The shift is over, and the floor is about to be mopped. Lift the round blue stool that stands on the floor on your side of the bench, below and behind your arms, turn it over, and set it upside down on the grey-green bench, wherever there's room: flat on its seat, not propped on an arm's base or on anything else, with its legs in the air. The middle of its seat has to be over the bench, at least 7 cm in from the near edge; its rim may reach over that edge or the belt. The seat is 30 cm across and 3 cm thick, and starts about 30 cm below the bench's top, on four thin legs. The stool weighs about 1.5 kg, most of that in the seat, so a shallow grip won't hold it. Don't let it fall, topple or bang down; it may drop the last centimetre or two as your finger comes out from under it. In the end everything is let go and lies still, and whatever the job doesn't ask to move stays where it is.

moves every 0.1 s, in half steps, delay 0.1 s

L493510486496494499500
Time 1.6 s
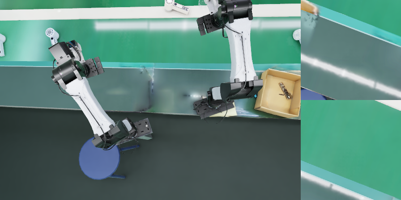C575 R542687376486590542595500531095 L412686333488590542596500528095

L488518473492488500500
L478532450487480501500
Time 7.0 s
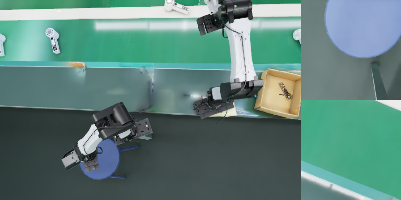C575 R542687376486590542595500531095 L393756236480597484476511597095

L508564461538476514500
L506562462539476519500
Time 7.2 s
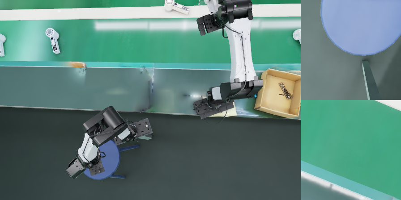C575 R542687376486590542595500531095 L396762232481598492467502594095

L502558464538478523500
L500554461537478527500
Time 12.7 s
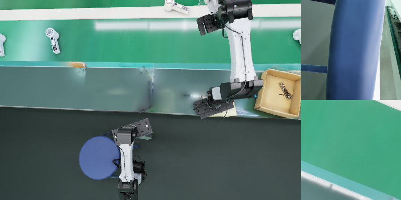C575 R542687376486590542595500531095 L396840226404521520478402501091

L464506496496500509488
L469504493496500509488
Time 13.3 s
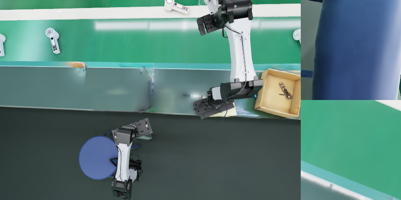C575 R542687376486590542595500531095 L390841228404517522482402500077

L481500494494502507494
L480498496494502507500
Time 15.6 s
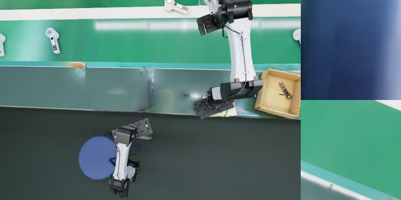C575 R542687376486590542595500531095 L387840228403513522488401503034

L501492494501500494490
L500478492500502492490
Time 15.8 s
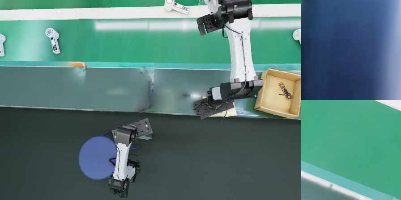C575 R542687376486590542595500531095 L387840228403513522488401503034

L499458487502502492490
L496442481501504494490
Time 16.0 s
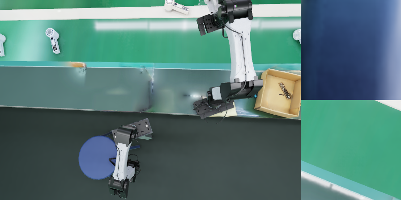C575 R542687376486590542595500531095 L387838228404513523487401504033

L496436472505502497468
L495430468508500502469
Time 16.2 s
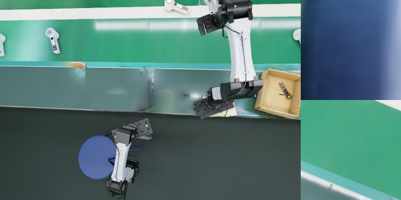C575 R542687376486590542595500531095 L386835228404516525485401506031

L494420470509500506470
L494410472510500510490
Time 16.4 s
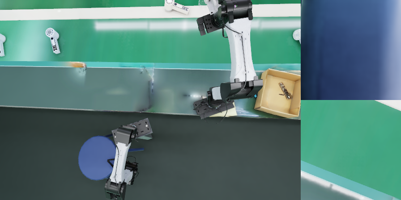C575 R542687376486590542595500531095 L386832227405519526482402506031

L490398471513498515490
L488388471516498520490
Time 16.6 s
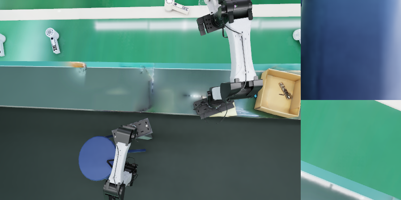C575 R542687376486590542595500531095 L386830226407523527478403508031

L484378472517496524490
L480368471521496527490
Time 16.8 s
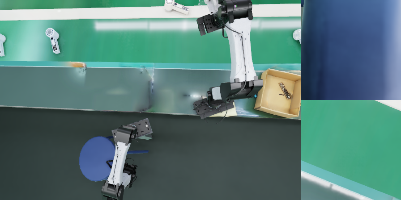C575 R542687376486590542595500531095 L387827225408527528474404508030

L477360473520498529490
L474354470522498531490
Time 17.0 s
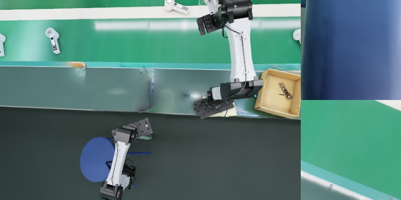C575 R542687376486590542595500531095 L387824224410532529469405509030

L469344473521500533490
L468354479520496539490
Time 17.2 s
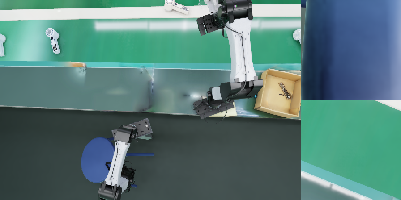C575 R542687376486590542595500531095 L388822222413537532464407510030

L463344482520496539490
L463358484521492544490
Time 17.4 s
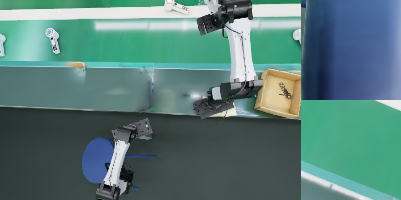C575 R542687376486590542595500531095 L388819222416541535461409512030

L460348485519498535490
L461360483521496537490
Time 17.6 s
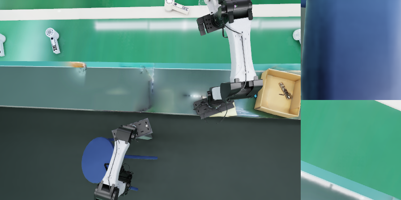C575 R542687376486590542595500531095 L388816222418543537459410513030

L458348485518502531490
L458360485519496535490
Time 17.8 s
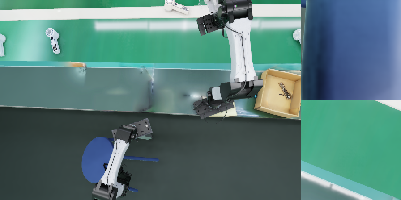C575 R542687376486590542595500531095 L388813222421546540457411516030

L459350491519502527490
L459362493520498531490
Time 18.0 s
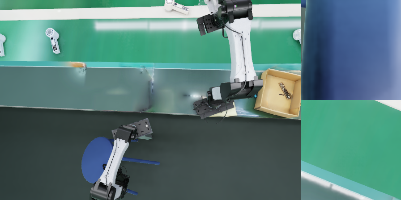C575 R542687376486590542595500531095 L388810221424549542455413520030

L459352501520506521490
L457344509519512514490
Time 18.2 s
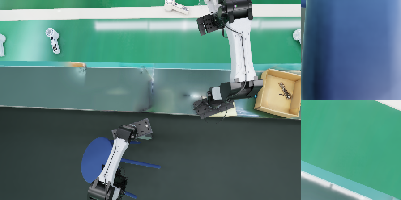C575 R542687376486590542595500531095 L388807221427552544453415524030

L459356510520508519490
L458350513519510514490
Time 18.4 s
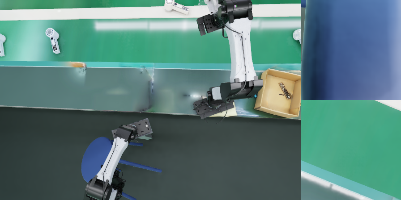C575 R542687376486590542595500531095 L388803220433557547451418529030

L455350519517514514490
L456364521519510514490
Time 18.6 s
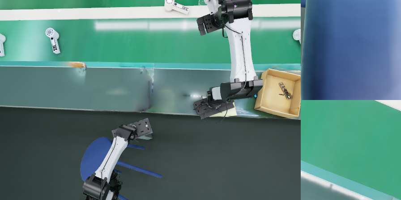C575 R542687376486590542595500531095 L387799220438561549450421535030

L454358525518516510490
L449356530514518509490
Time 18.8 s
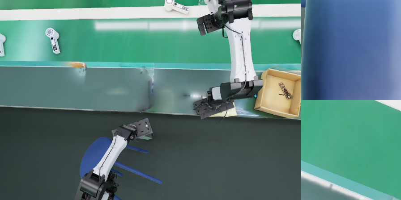C575 R542687376486590542595500531095 L386795221444565552449424541030

L453368527518512510490
L450360530514516509490
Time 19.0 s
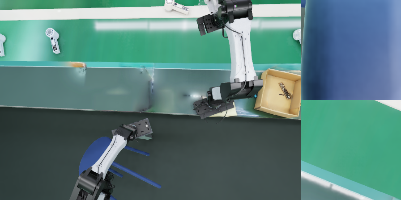C575 R542687376486590542595500531095 L385791221451569554449427546030

L445358535513520507490
L442354543508528502490
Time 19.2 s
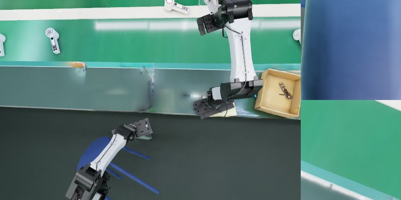C575 R542687376486590542595500531095 L384788222456572555450430552030

L448366540511520506490
L448366542509522506490
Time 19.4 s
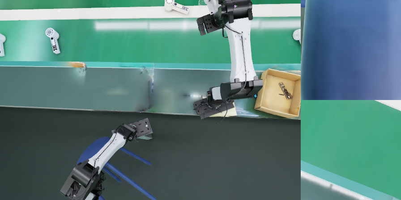C575 R542687376486590542595500531095 L381784223465576555453435560030

L449366544507524504490
L451362547500530498490
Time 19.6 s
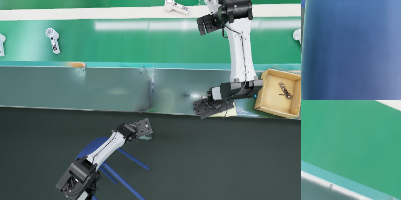C575 R542687376486590542595500531095 L378780225470578555457437565030

L449354548495534497490
L458368542501522504490
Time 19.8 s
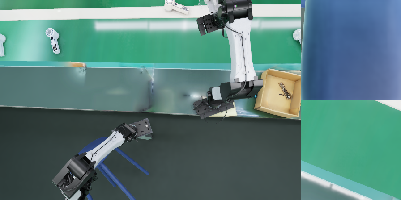C575 R542687376486590542595500531095 L375777227479582553461443572030

L463368539499522504490
L465370537493524503490
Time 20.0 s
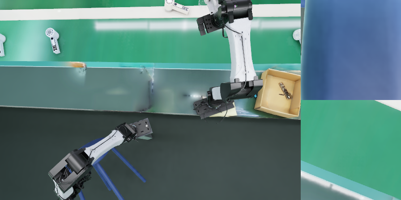C575 R542687376486590542595500531095 L372772229484585551467447578030

L467364540486532497490
L465356539478536497490
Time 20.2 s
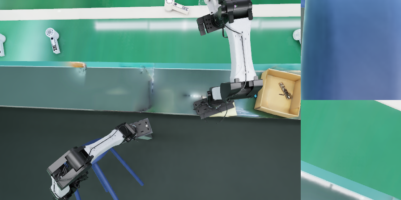C575 R542687376486590542595500531095 L370769230490587548471451582030

L462350541475538503490
L467350538472536506490
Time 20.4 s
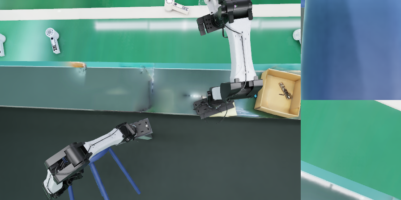C575 R542687376486590542595500531095 L368765233498590543479458588030

L474350535470536508490
L480350535465536509490
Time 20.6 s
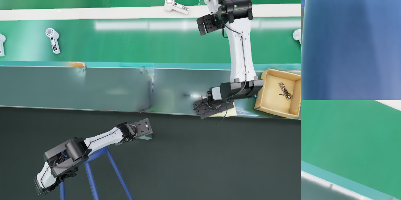C575 R542687376486590542595500531095 L365759236501593536488464593030

L489348541465538509490
L493346543465538511490
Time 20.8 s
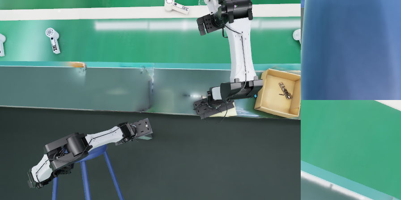C575 R542687376486590542595500531095 L363754239505596529497471596030

L498346547464538513490
L502346546464540517490
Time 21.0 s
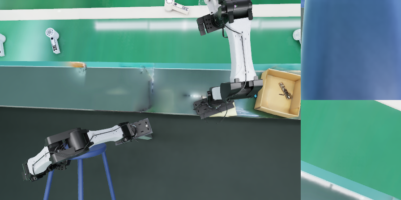C575 R542687376486590542595500531095 L363748244508597522507477597030

L505348542461540520490
L508350539458542524490
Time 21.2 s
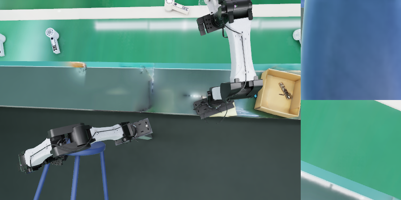C575 R542687376486590542595500531095 L363742250510598517517482597030

L509352533453542529490
L509354526450542532490
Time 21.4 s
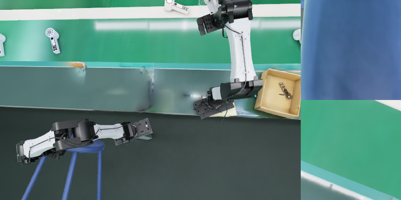C575 R542687376486590542595500531095 L364736256510599511528487595030

L509360523449542536490
L508366518449542538490
